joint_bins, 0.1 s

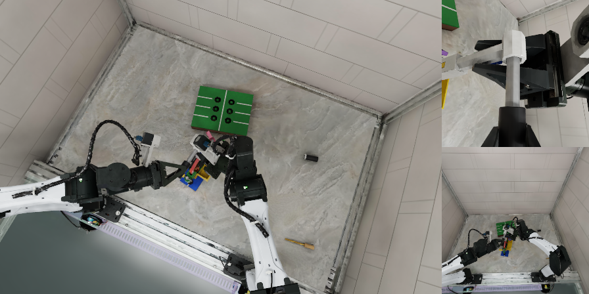R joints 33 85 64 -16 -41 -27, 286 8 233, 15 86 -48, -98 18 0, 24. L joints -55 54 43 -10 -7 -70, 207 29 274, 62 -70 -36, -8 -51 86, 21. Camera 128 -128 1012, 24 10 -97, 40 -92 0

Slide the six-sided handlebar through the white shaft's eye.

128 128 128 128 128 128 60 128 128 128 128 128 128 0
